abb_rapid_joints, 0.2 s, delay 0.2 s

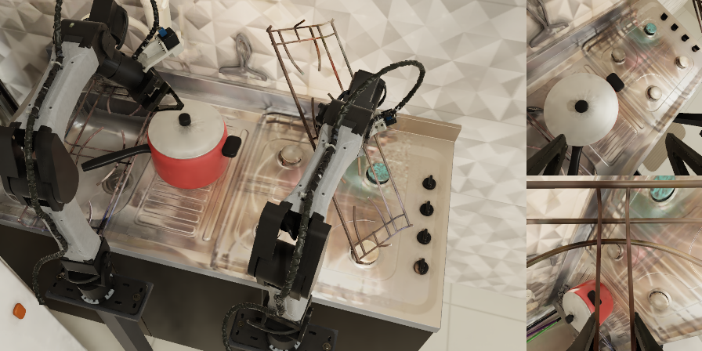R joints -9 81 77 -56 -17 48, 349 -210 279, 52 20 -83, -65 -54 -54, 32. L joints 5 91 95 -72 34 38, 350 136 321, 35 -53 -77, -68 -71 18, 93. Camera -329 -245 1112, 55 14 -82, 25 -97 0
T_ROB_R: MoveAbsJ [-9.3,81.2,77.3,-56.0,-16.6,48.3], vmax, fine, tool0;
T_ROB_R: g_MoveTo 32.3;
T_ROB_L: MoveAbsJ [5.0,91.1,94.9,-72.4,34.1,38.1], vmax, fine, tool0;
T_ROB_L: g_MoveTo 93.2;

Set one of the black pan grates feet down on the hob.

T_ROB_R: MoveAbsJ [-6.7,84.5,83.9,-63.8,-29.5,68.2], vmax, fine, tool0;
T_ROB_R: g_MoveTo 0.0;
T_ROB_L: MoveAbsJ [1.1,99.1,93.9,-68.9,46.5,51.4], vmax, fine, tool0;
